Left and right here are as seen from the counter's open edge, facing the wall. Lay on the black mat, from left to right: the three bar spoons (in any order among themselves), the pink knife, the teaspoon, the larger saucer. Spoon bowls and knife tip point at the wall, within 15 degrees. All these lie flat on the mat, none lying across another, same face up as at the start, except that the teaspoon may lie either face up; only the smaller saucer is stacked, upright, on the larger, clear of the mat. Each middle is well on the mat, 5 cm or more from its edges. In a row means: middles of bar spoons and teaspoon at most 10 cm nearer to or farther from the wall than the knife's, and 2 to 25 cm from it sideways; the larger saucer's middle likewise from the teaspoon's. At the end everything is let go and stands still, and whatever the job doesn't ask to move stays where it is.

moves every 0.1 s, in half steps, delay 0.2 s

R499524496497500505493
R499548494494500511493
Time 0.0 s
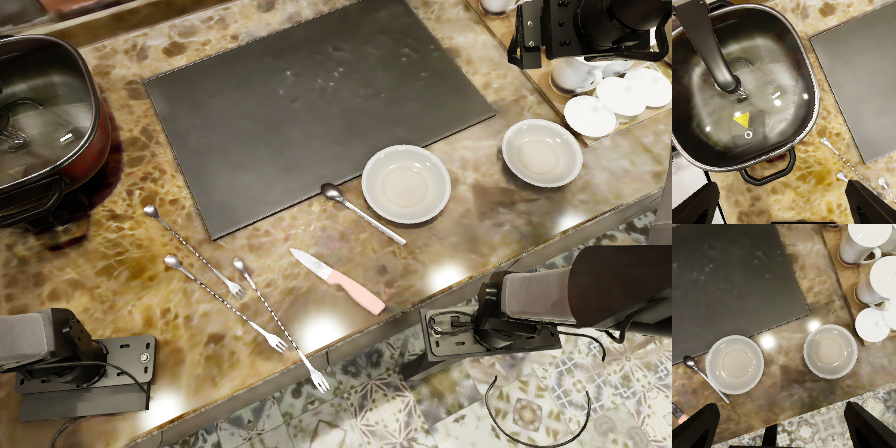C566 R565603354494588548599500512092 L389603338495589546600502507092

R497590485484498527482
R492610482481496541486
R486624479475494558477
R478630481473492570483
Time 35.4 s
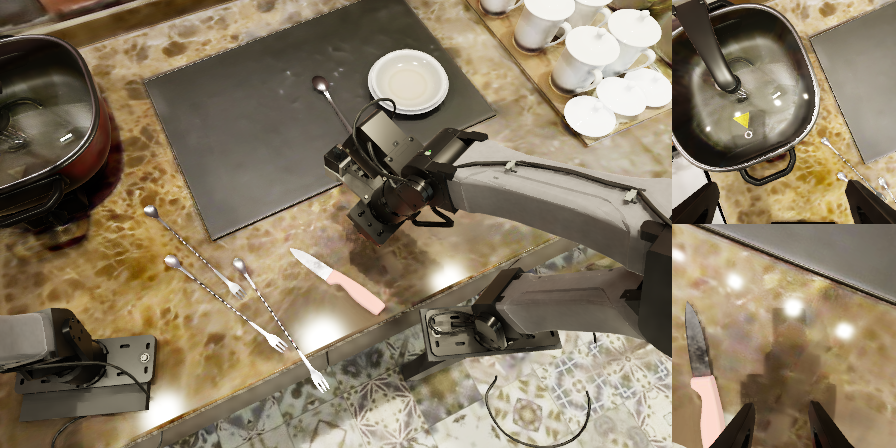C566 R512664320472595516564505577042 L389603338495589546600502507092

R484474402501492523500
R491480445499502516500
R494484472497504512500
R494482490498504510500
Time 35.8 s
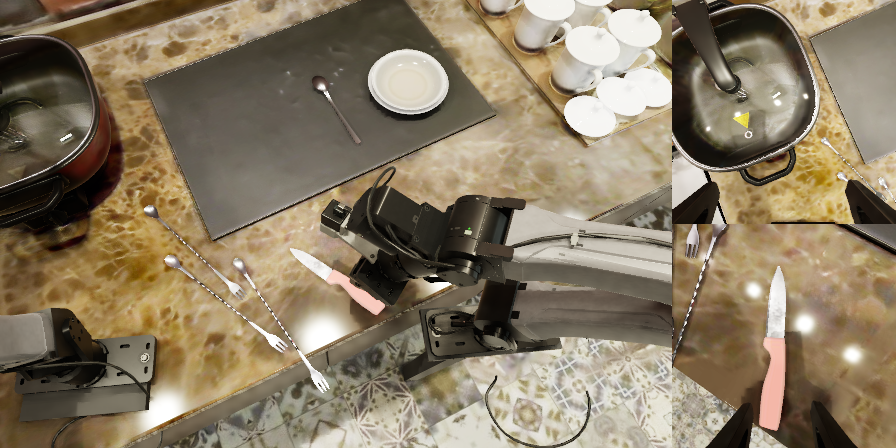C566 R510662301460590515552509585044 L389603338495589546600502507092

R491480492498500510500
R490480490500498510500
R488480489499496512500
R490480492500496510500
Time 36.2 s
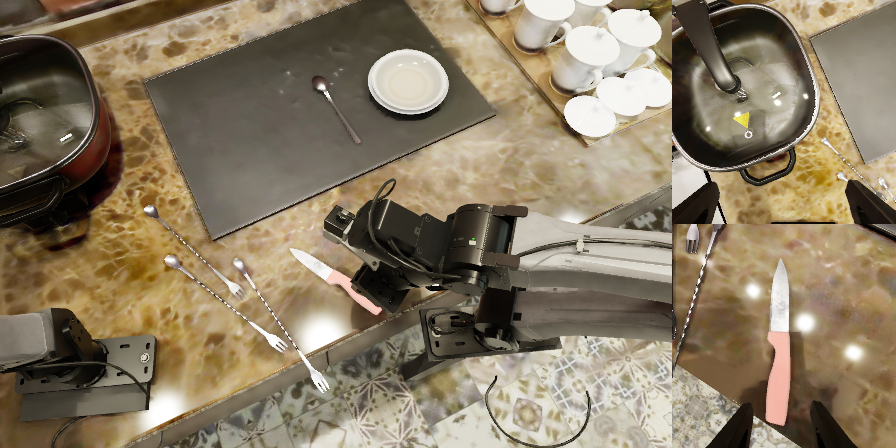C566 R511662300461591516555509583044 L389603338495589546600502507092

R491486492498496508500
R491492492
R493494492
R493494494
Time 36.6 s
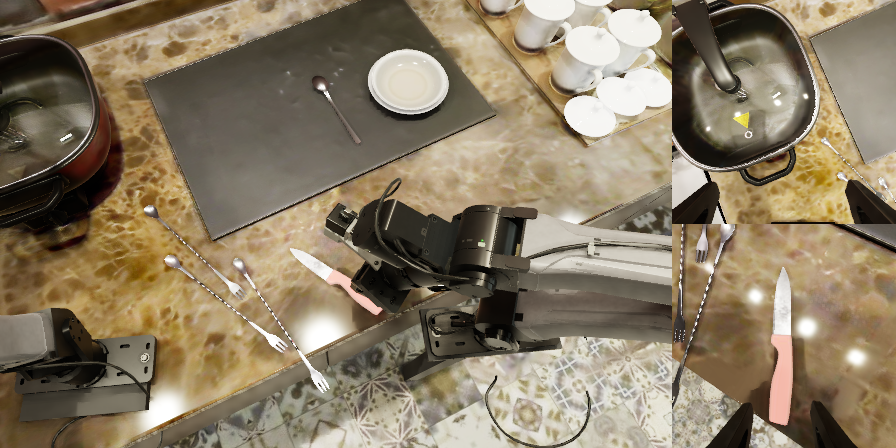C566 R510660300458589517555510583044 L389603338495589546600502507092

R495494497
R495494497
R494494499
R496494499
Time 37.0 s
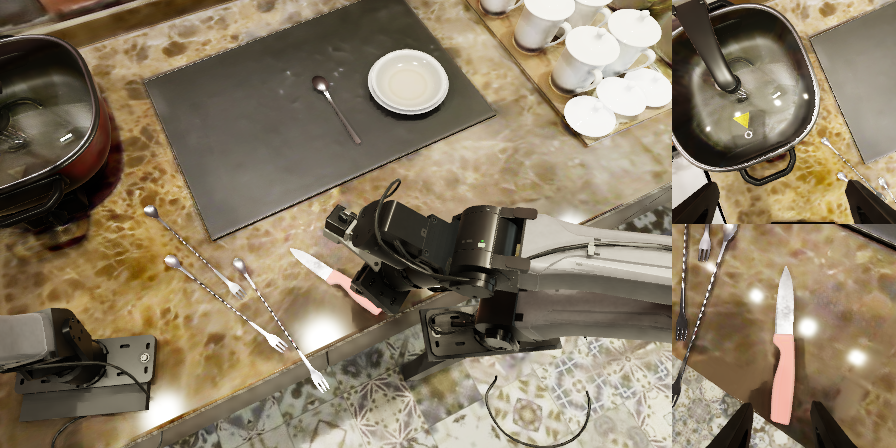C566 R510660299457589516554511583044 L389603338495589546600502507092

R496494501
R496496501
R496494501
R498496502
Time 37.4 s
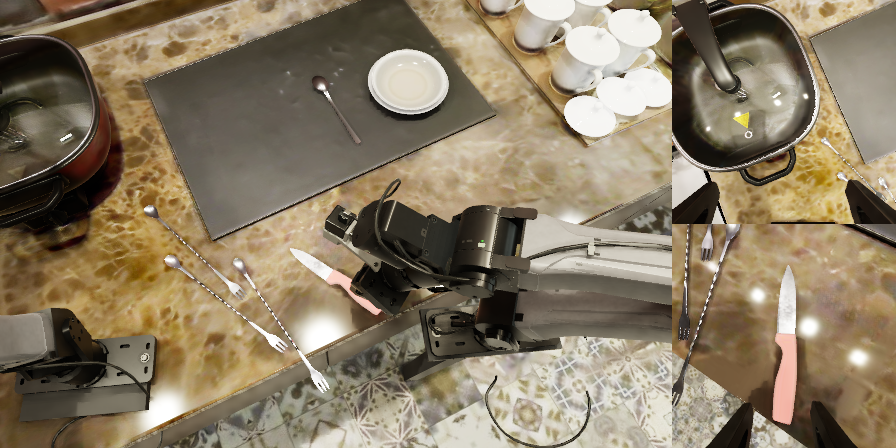C566 R510660299457589515554511583044 L389603338495589546600502507092

R498496502
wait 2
R499528494495500485500
R499556487490500471500
R500582490487502454500
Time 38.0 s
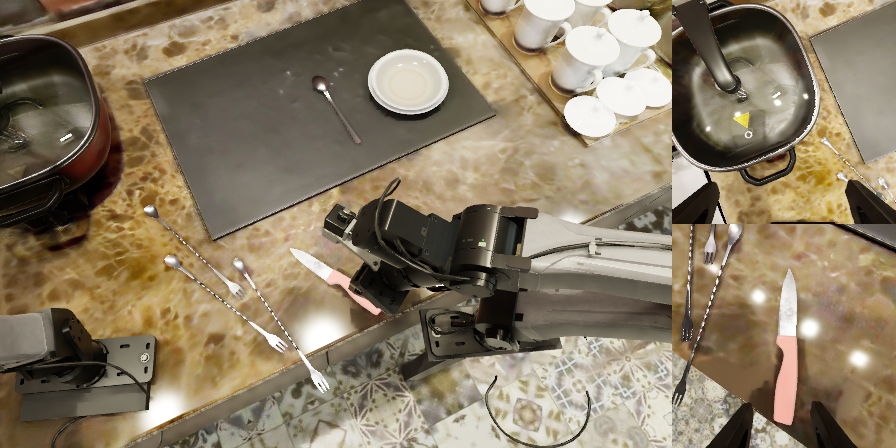C566 R509660299456589515554512584044 L389603338495589546600502507092

R503596497485504448500
R497574503490504459500
R492554507494504472500
R492534507496504483500
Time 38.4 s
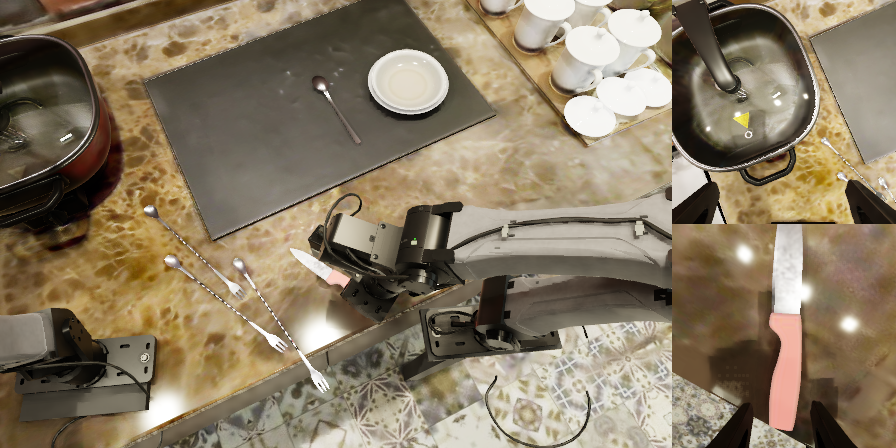C566 R511673296482598507555504584044 L389603338495589546600502507092

R497528505497502485500
R503520503498502489500
R505514503499502494500
R508510502
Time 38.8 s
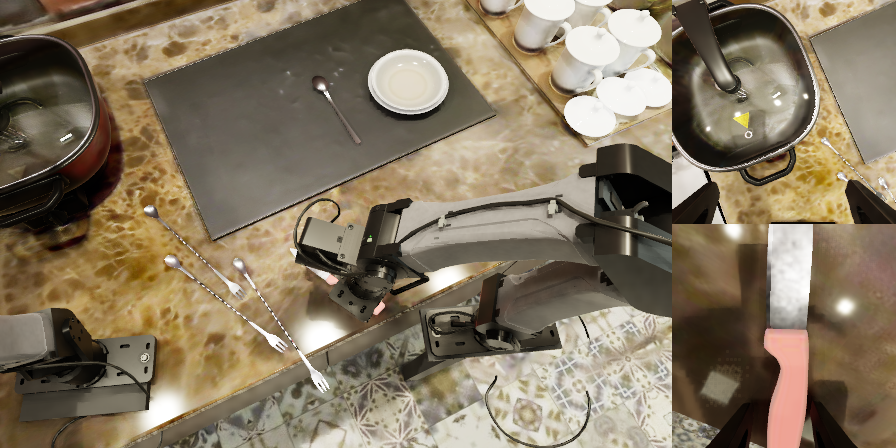C566 R509678297492600504555501584044 L389603338495589546600502507092

R508510502
R508510502
R510510502
R510510502
R508508502
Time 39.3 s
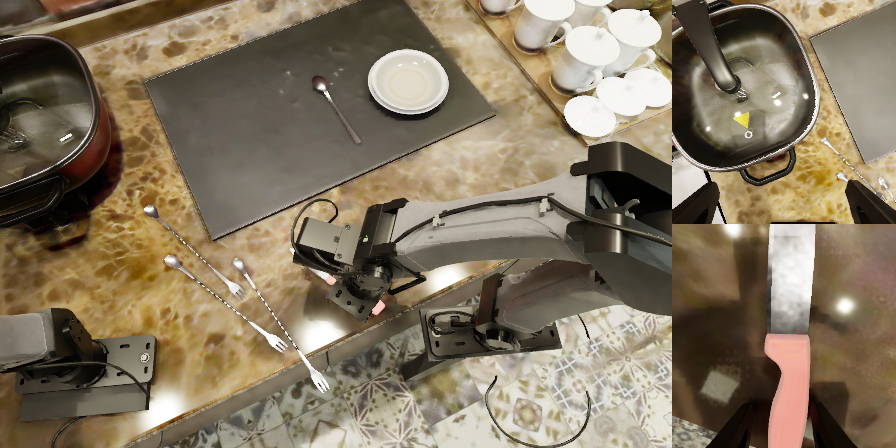C566 R509678297493600504555501583044 L389603338495589546600502507092

R508508500
R508508500501502496460
R508508500501502496460
R508508500499502496475
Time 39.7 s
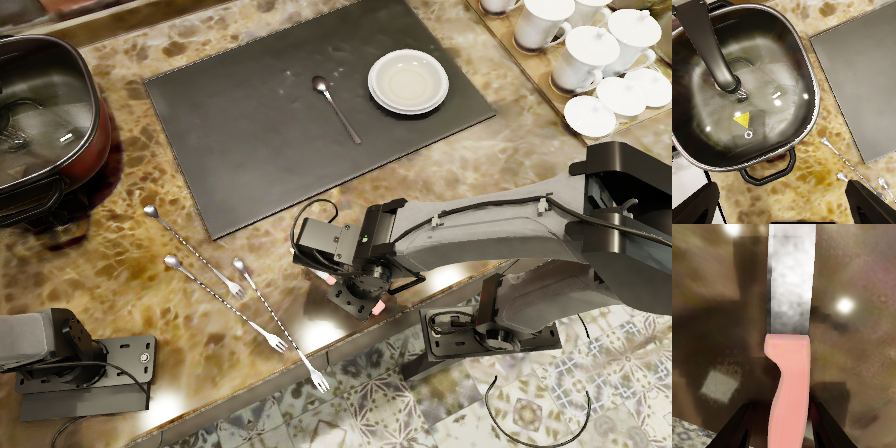C566 R509678297493600504555501583044 L389603338495589546600502507092

R509508498499502496476
R509508498499502496476
R509480498
R508452500
R499410524498506498490
R494376548500508500490
